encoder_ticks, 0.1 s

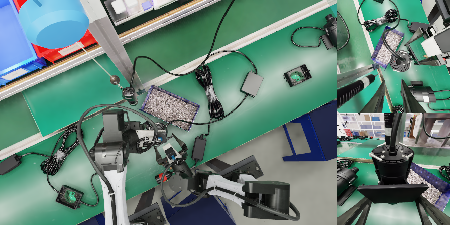R joints 60 85 21 36 52 21, 272 -17 114, 95 10 -29, 11 -99 1, 80. L joints -21 106 110 -81 24 89, 338 26 237, 6 -45 -89, -91 34 -23, 30. Camera 286 -40 1087, 9 -4 -100, -43 -90 0
2735,3017,2289,2458,2634,2293,80,1806,3256,3301,1132,2323,3064,30

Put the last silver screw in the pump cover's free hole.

2735,3017,2289,2458,2634,2293,80,1805,3256,3301,1132,2323,3064,30
